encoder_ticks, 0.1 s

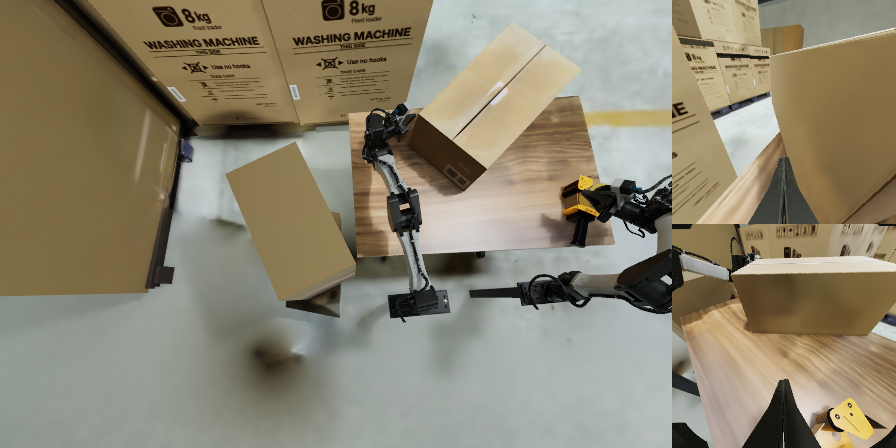R joints -45 86 59 -60 -70 -86, 291 -299 189, 68 65 -35, 69 -73 -2, 0. L joints 10 161 135 14 72 10, 657 176 127, 45 -89 -6, -89 -46 2, 0. Camera 47 456 1193, 22 3 -97, -10 -99 -5
1532,3029,2716,1367,1255,1066,0,2157,3878,3584,2212,2868,2156,0

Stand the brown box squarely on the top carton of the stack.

1532,3029,2716,1367,1255,1066,0,2150,3796,3448,2198,2935,2225,0
